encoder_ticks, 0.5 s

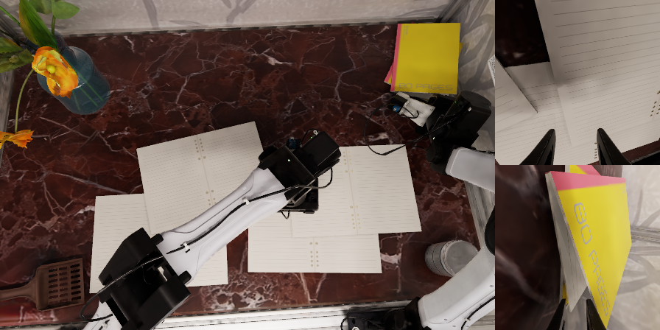R joints -19 123 60 29 3 -89, 499 -489 28, 78 -33 -53, 49 -20 85, 21. L joints -53 136 116 -61 11 -48, 266 -117 49, -6 -25 -97, -11 -96 25, 41. Camera 154 8 758, 27 -3 -96, -6 -100 2
1827,3443,2734,2382,2081,1037,21,1440,3592,3367,1359,2168,1504,41

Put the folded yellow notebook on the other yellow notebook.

1844,3271,2675,2162,2098,1194,34,1440,3592,3367,1359,2168,1504,41
